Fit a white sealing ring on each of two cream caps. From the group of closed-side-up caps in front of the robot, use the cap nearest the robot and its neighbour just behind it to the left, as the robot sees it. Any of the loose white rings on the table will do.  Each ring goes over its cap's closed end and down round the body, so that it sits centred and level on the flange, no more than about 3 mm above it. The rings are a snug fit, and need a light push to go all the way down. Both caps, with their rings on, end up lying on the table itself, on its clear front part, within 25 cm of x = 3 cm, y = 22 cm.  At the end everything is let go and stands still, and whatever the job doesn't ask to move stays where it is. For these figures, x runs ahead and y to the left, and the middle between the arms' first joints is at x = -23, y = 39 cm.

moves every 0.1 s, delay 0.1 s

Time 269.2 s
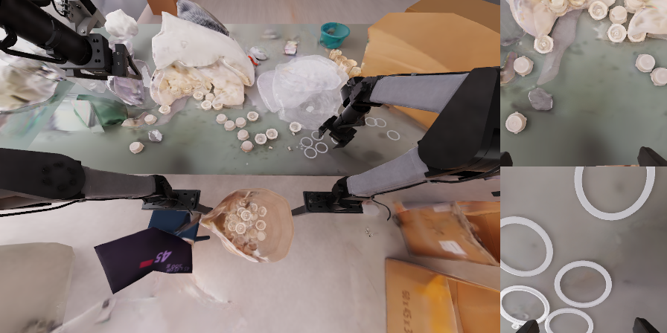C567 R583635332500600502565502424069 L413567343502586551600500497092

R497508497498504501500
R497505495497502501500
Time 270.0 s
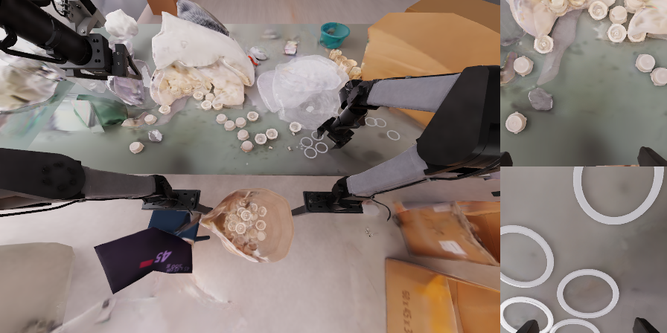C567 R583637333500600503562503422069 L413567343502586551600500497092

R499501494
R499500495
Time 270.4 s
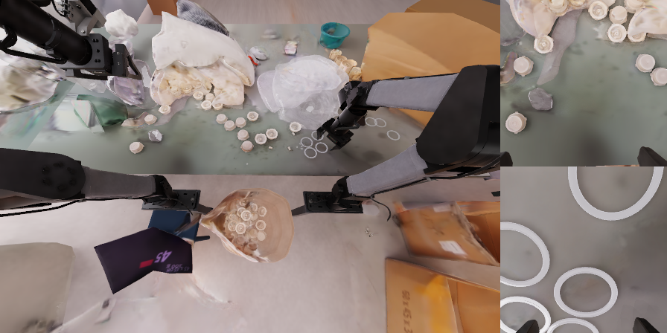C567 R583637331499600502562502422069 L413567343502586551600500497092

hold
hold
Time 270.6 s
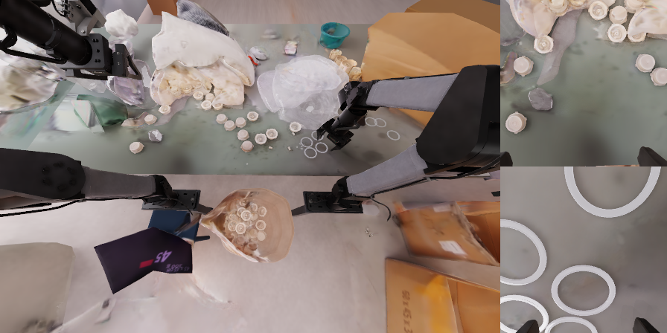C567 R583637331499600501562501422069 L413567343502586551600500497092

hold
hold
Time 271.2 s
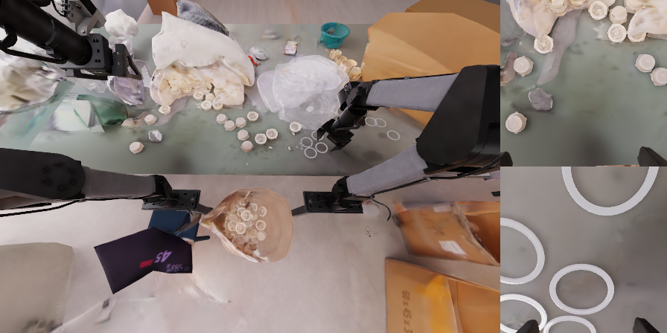C567 R583638330499600500562501422069 L413567343502586551600500497092

R499514505
R499513509503500500500
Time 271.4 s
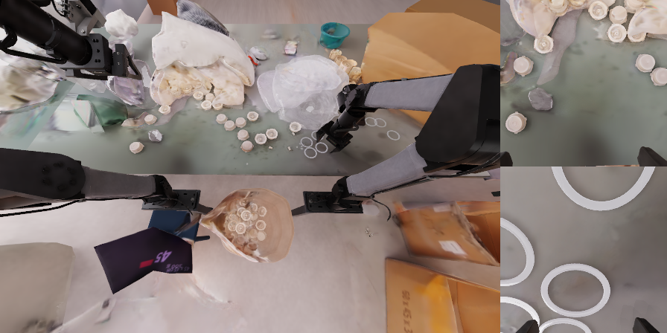C567 R583640329498600497562499422069 L413567343502586551600500497092

R499512511504500499500
R499512510504500499500
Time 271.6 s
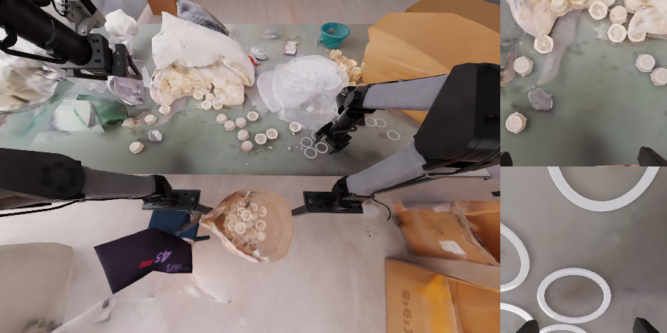C567 R583641329498600497562499422069 L413567343502586551600500497092

R500511510504500499500
R500508509504500499500
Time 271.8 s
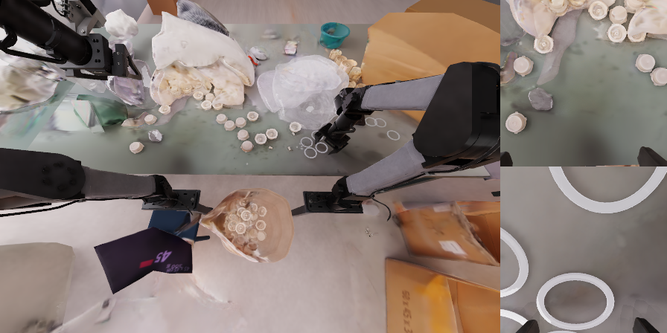C567 R582643329498600497563499422069 L413567343502586551600500497092

R501506510504500499500
R501504509504500499500
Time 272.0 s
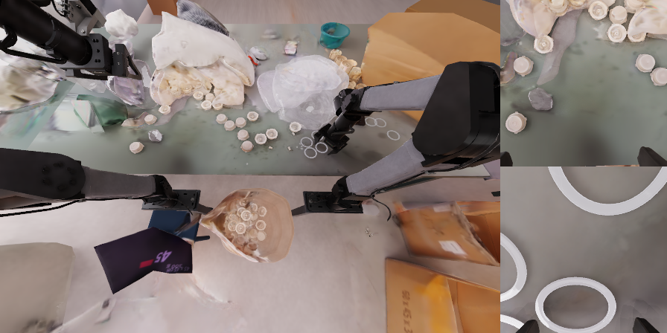C567 R582643329498600498562499422069 L413567343502586551600500497092

R500503508504500499500
R500503508503500499500
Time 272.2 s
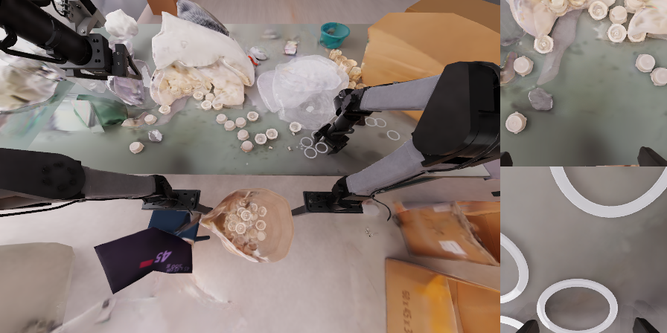C567 R582643330498600498562499422069 L413567343502586551600500497092

R500503507503500500500
R501502507
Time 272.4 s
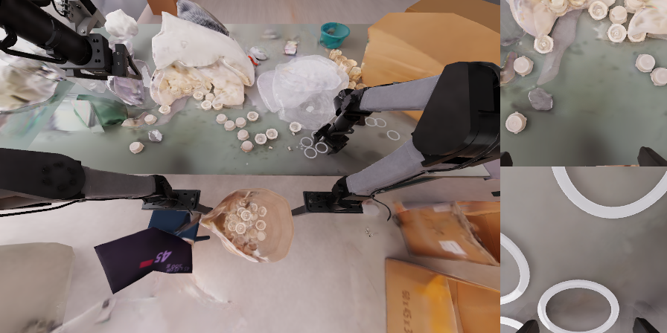C567 R582644330499600499563500422069 L413567343502586551600500497092

R501502505
R501501503
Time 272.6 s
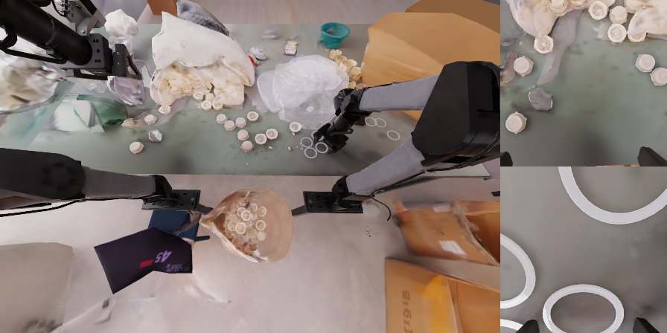C567 R582644331499600500563501422069 L413567343502586551600500497092

hold
hold
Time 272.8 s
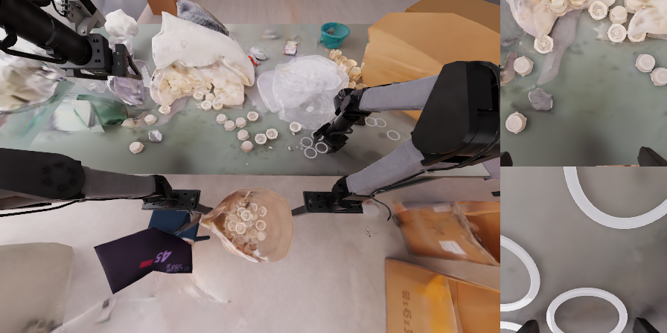C567 R582644332499600501563502422069 L413567343502586551600500497092

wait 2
R500502499500501500495
R500504499500500500495
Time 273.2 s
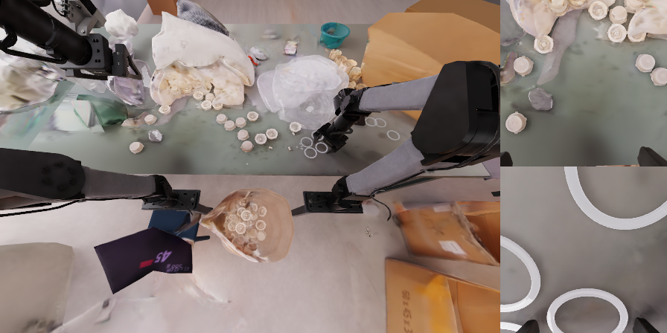C567 R582644332499600501563502422067 L413567343502586551600500497092

R500504499500500500494
R500502500500500500494
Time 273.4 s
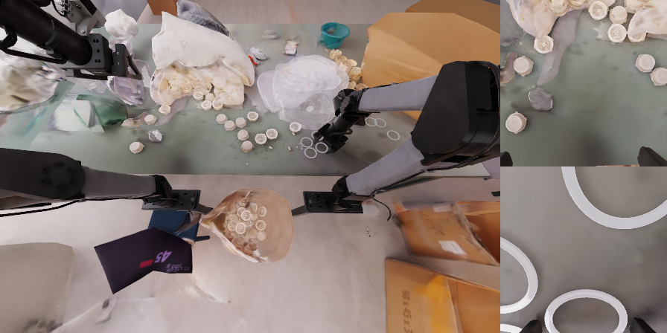C567 R582645331499600501563501422064 L413567343502586551600500497092

R500501501500500500494
R500501501500501500494
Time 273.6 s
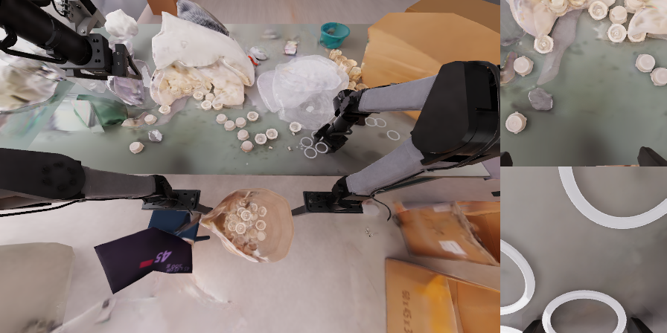C567 R582645331499600500563501422060 L413567343502586551600500497092

R500501501501500500494
R500501502501500500494
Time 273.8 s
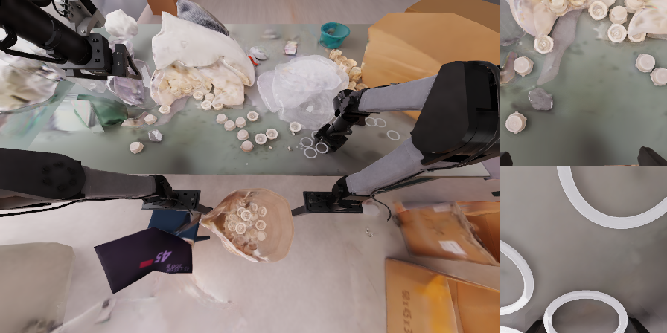C567 R582645331499600500563501422056 L413567343502586551600500497092

R500501502501500500494
R500501501500500500495
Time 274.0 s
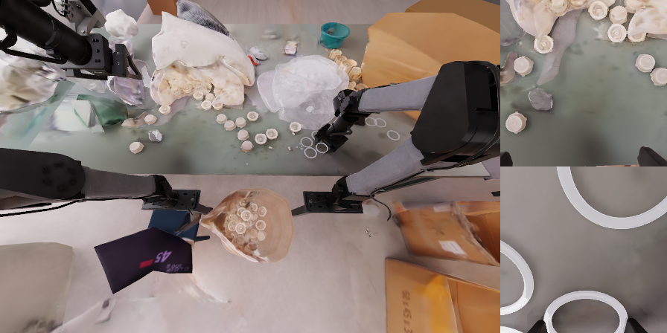C567 R582645331499600500563501422055 L413567343502586551600500497092

R499494501500500500494
R499487501500500500504
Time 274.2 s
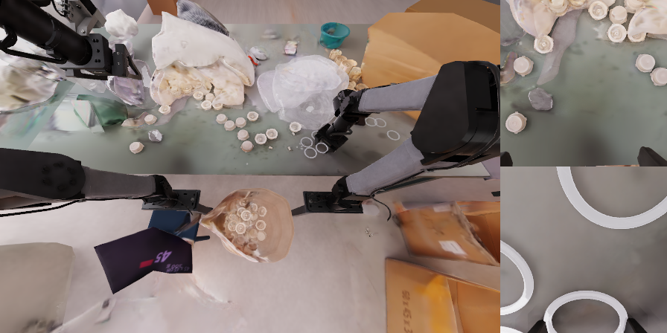C567 R582645331499600500563501422055 L413567343502586551600500497092

R489474502501497500500
R479461502501494500500
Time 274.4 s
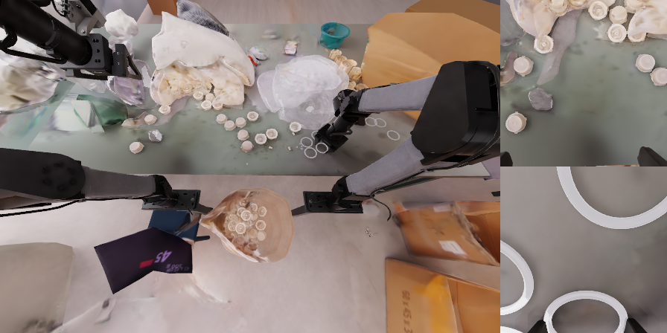C567 R582645331499600500563500422055 L413567343502586551600500497092

R456453503501488500500
R440450502501484500500
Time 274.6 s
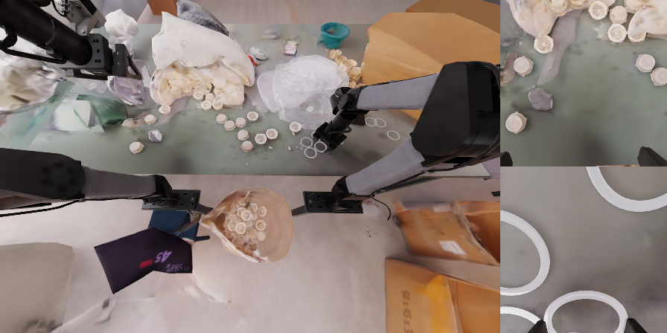C567 R576639333499600501568501427055 L413567343502586551600500497092

R426458498499481500500
R423465494498480500500
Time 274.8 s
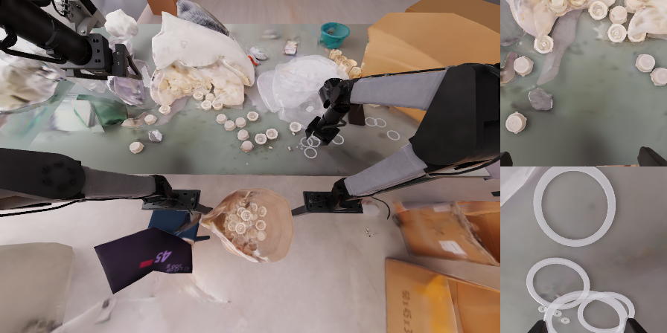C567 R563634334499600503578503438055 L413567343502586551600500497092

R422473493497480499500
R423481493496481498500
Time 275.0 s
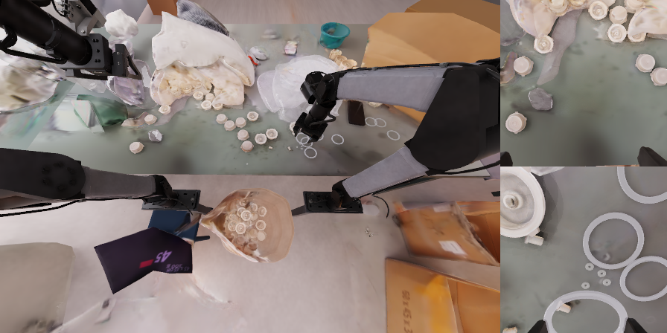C567 R549629335497600504586504450055 L413567343502586551600500497092

R422486493496480498500
R422488495497480498500
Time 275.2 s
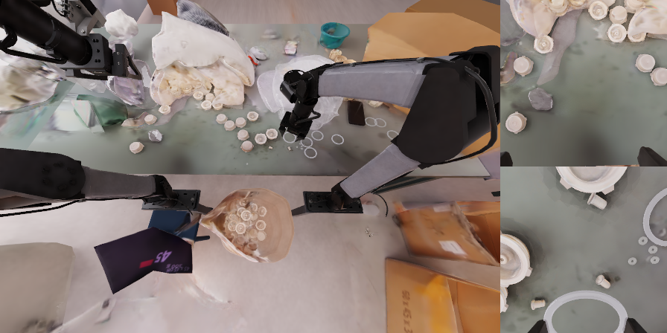C567 R535629335497600502592503462055 L413567343502586551600500497092

R427490496498480498500
R431493496498481498500
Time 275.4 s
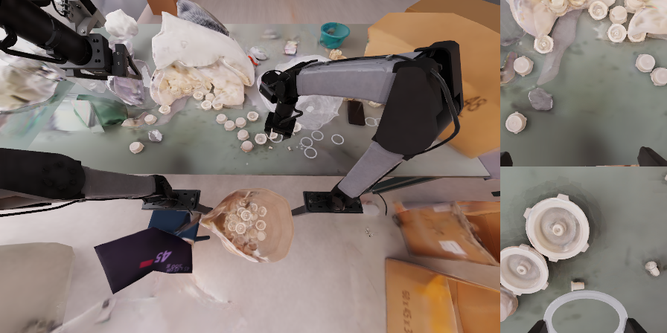C567 R521628335497600502596504474055 L413567343502586551600500497092

R442498495498483497500
R450501495498484497500
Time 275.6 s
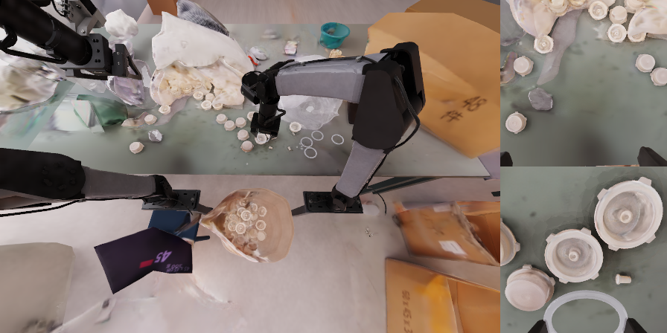C567 R509629336496600502598504483055 L413567343502586551600500497092

R464506495497486497500
R474510496498488497500
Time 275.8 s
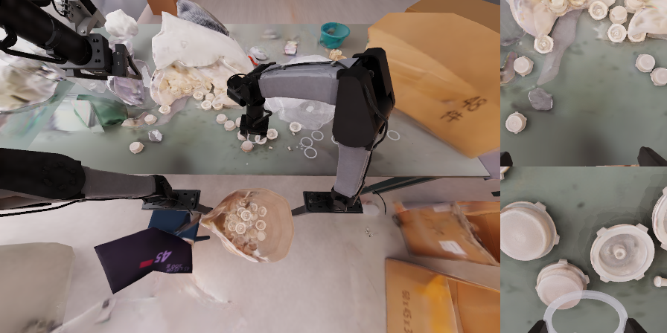C567 R501631336497600502599504490055 L413567343502586551600500497092

R488510496498492497500
R495509496498495498500
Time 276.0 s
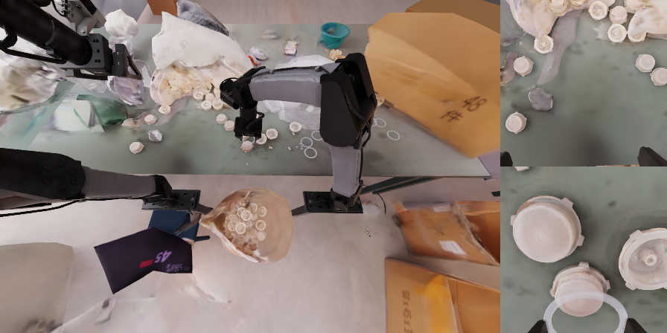C567 R499635335498600500600502494055 L413567343502586551600500497092

R497502498499496499500
R497498499500497500500
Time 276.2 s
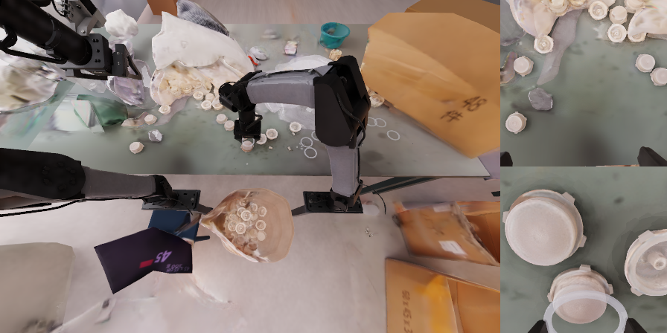C567 R499636335499600499600501495055 L413567343502586551600500497092

R497497499
R497497499
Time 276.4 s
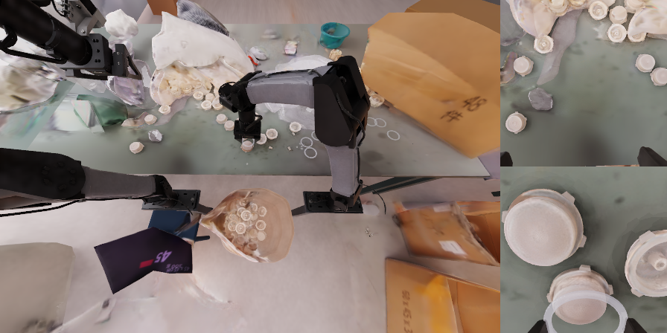C567 R499636335499600499600501495055 L413567343502586551600500497092

R497497499
R497497499
R497497499
R497497499
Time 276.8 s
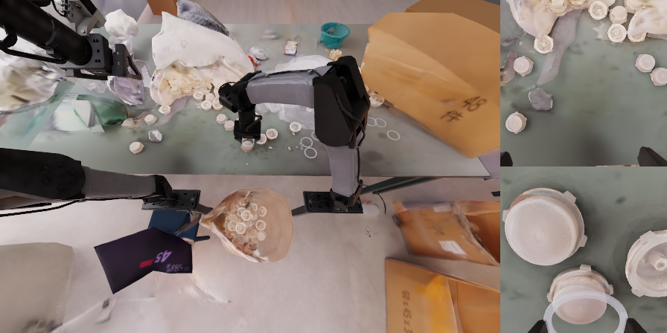C567 R498636334499600499600501496055 L413567343502586551600500497092

R498497500
R499497501
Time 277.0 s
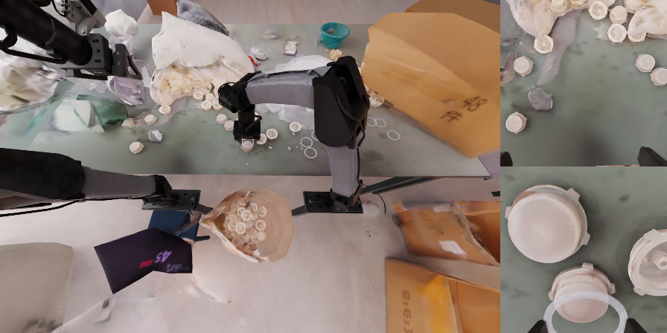C567 R498636334499600500600501497055 L413567343502586551600500497092

hold
hold
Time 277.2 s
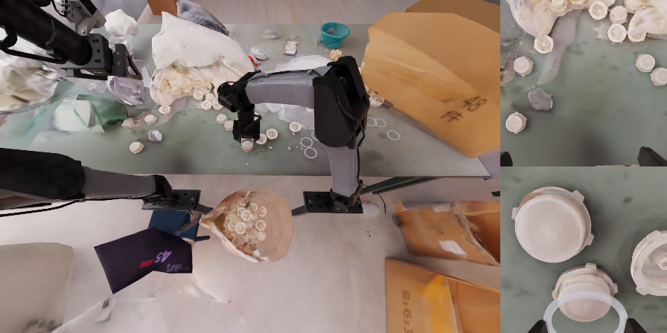C567 R497635335498600500600502497055 L413567343502586551600500497092

R502500499
R502501499
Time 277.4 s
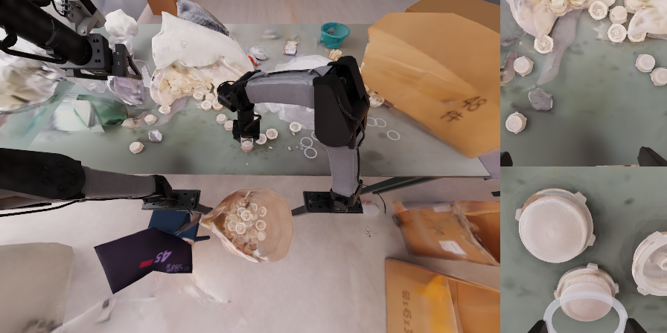C567 R497635335498600500600502497055 L413567343502586551600500497092

R502501499
R502500499
R502500499
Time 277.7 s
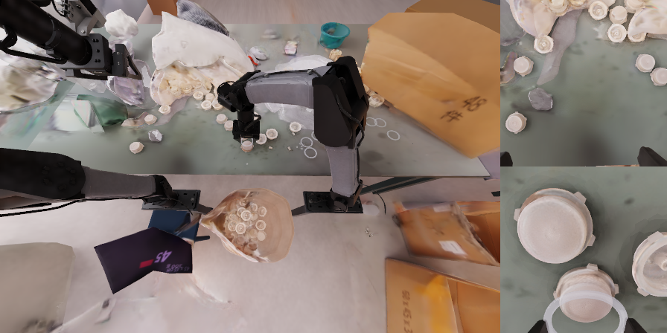C567 R497635335498600500600502497055 L413567343502586551600500497092

hold
hold
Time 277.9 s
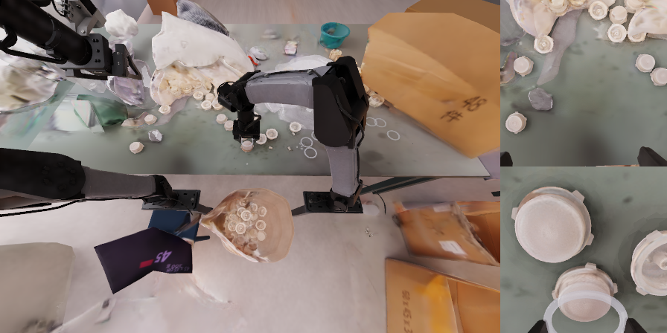C567 R498635335499600500600501497055 L413567343502586551600500497092

hold
R500502498
R499505497
R498508496
R498508495
R499511496
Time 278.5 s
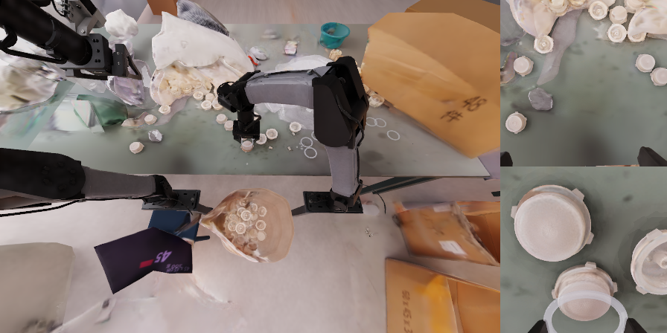C567 R497635334499600499600501498055 L413567343502586551600500497092

R500514497
R500515498
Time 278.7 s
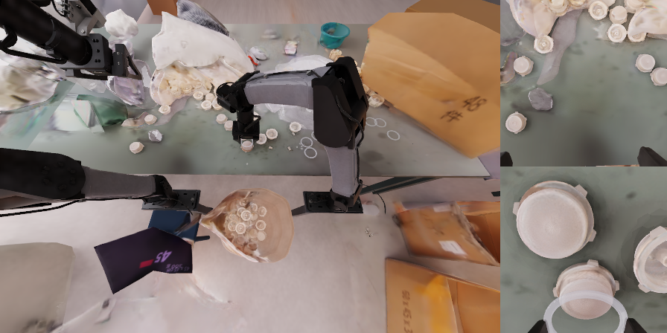C567 R497636334499600499600501498055 L413567343502586551600500497092

R499514499
R498511500
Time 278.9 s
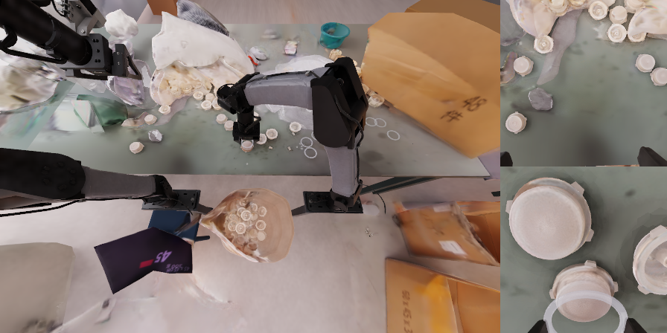C567 R498637334500600499600500498055 L413567343502586551600500497092

R499509500
R499509499
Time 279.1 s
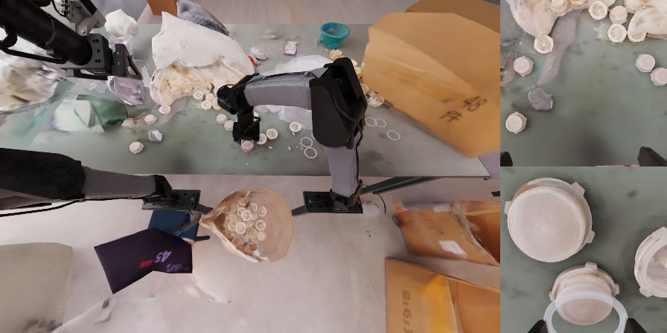C567 R498637334500600499600500498055 L413567343502586551600500497092

R499509499
R499506500
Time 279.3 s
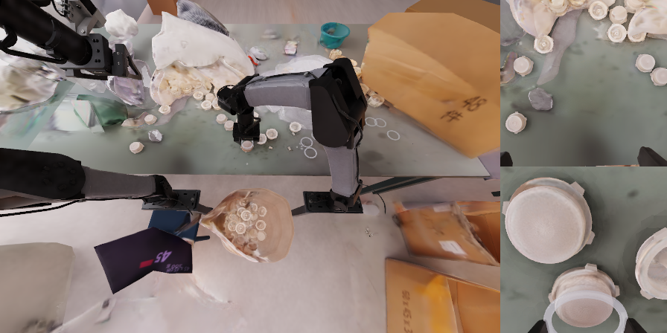C567 R498638333500600499600500498055 L413567343502586551600500497092

R497503501
R498501500
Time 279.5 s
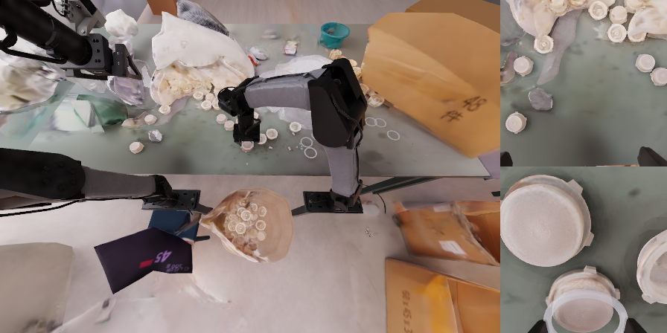C567 R497639334499600499600501498055 L413567343502586551600500497092

hold
hold
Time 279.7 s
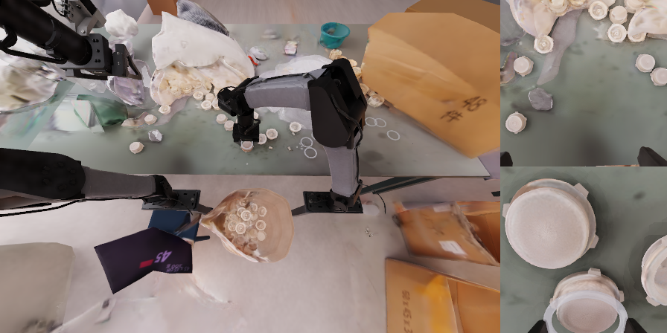C567 R497639333499600500600501498055 L413567343502586551600500497092

hold
hold
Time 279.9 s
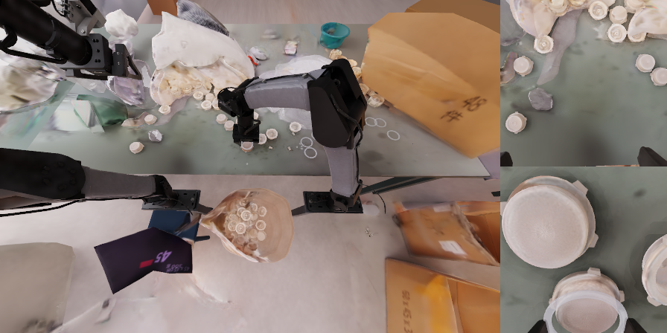C567 R497639333499600500600501498055 L413567343502586551600500497092

hold
R501502500
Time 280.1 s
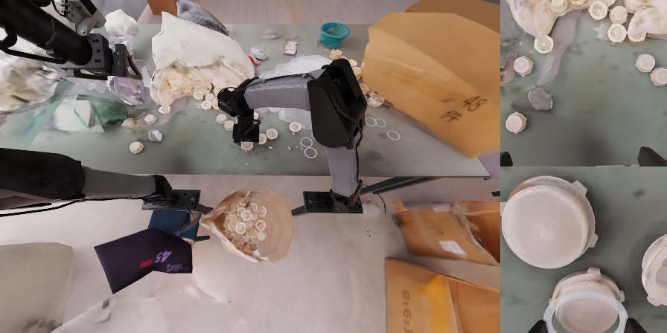C567 R497639333499600500600501497055 L413567343502586551600500497092

R501505500
R501508500
R500509500
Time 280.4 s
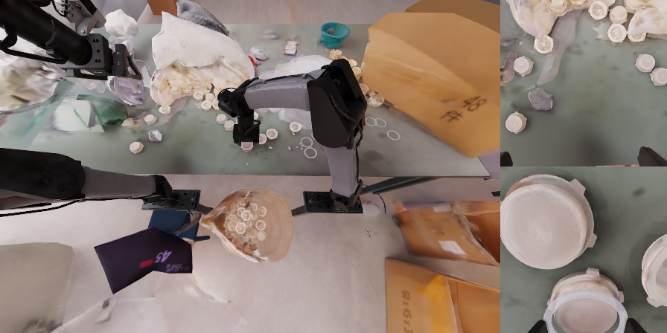C567 R498640333499600499600501497055 L413567343502586551600500497092

R500510501
R499511501
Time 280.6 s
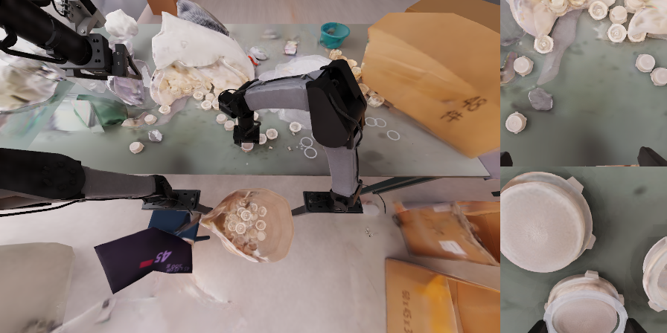C567 R498641333499600499600501497055 L413567343502586551600500497092

R499511501
R499511501
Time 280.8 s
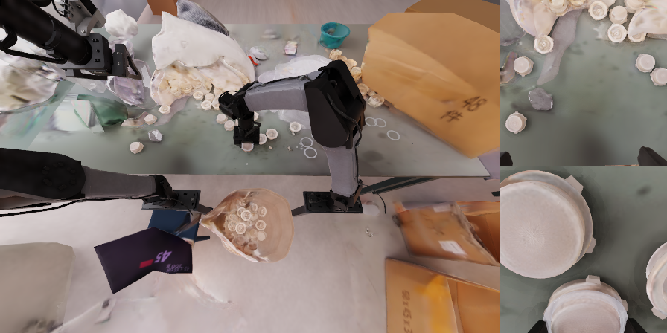C567 R497643333499600500600501497055 L413567343502586551600500497092

R500507501
R500502501
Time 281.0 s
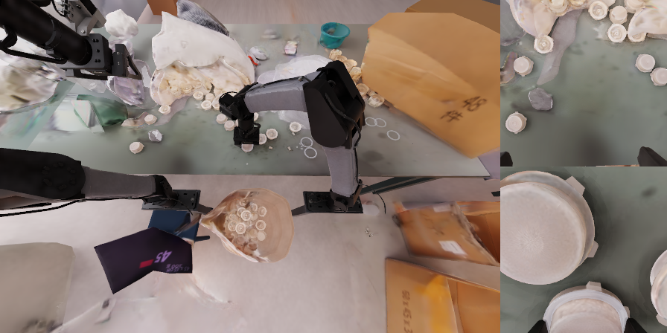C567 R497644333499600500600501497055 L413567343502586551600500497092

hold
hold
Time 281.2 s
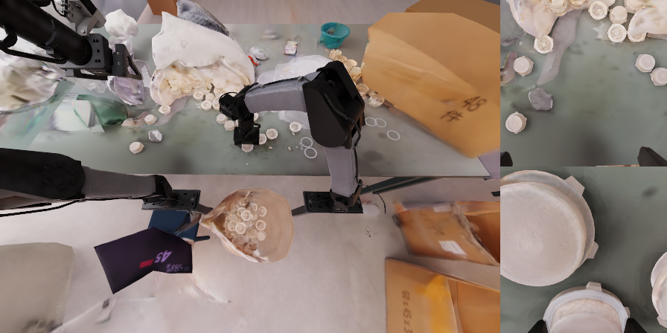C567 R497644333499600500600501497055 L413567343502586551600500497092

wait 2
R500500501500500500514
R500498501500500500514
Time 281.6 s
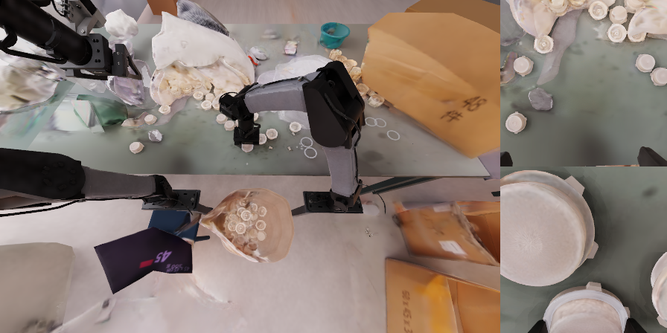C567 R497644333499600500600501497058 L413567343502586551600500497092

R500491501500500500510
R500483501
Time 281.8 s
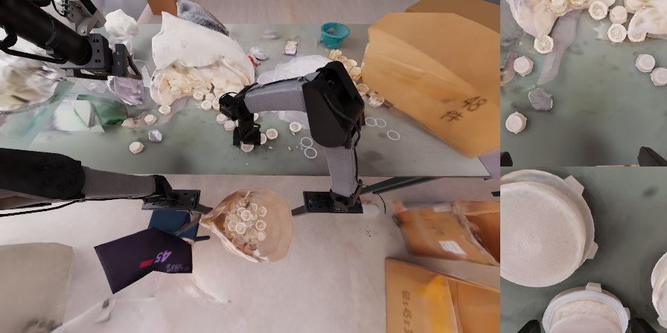C567 R498644333499600499600501497067 L413567343502586551600500497092

R508467500
R515452499501501500500
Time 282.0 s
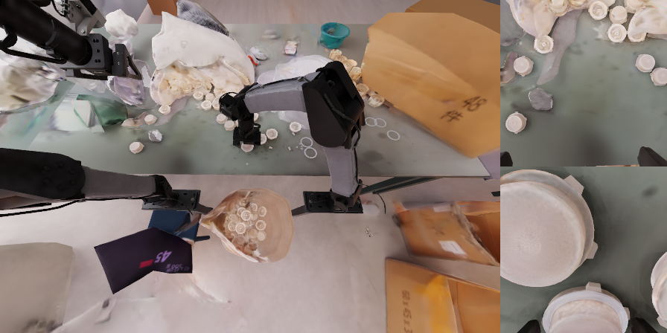C567 R498643333499600499600501497067 L413567343502586551600500497092

R540445497502503500500
R561439496505504502500
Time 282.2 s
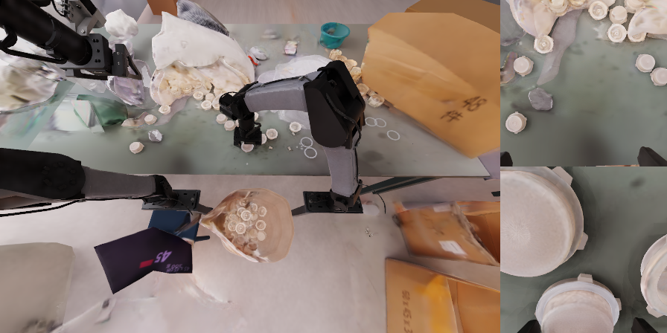C567 R500640332500600498600500497067 L413567343502586551600500497092

R584448494506505501500
R594463493506505499500
